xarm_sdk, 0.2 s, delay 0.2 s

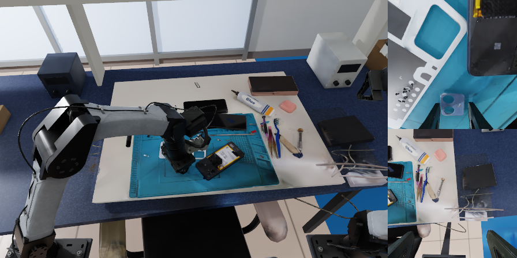R 275 -438 310, 45 2 -89, 2 -100 -1, 92. L 255 55 19, 2 -8 -100, -84 -54 3, 36. Camera -157 19 710, 64 -1 -77, -1 -100 0
right.set_servo_cartesian([274.6, -438.4, 310.1, -179.0, -26.9, 0.7])
right.set_gripper_position(850)
left.set_servo_cartesian([254.9, 55.0, 18.7, 178.5, -4.8, -56.9])
left.set_gripper_position(332)

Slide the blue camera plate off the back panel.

right.set_servo_cartesian([274.8, -438.4, 310.3, -179.0, -27.0, 0.7])
left.set_servo_cartesian([260.6, 53.5, 46.3, 179.8, -8.8, -57.0])
left.set_gripper_position(322)
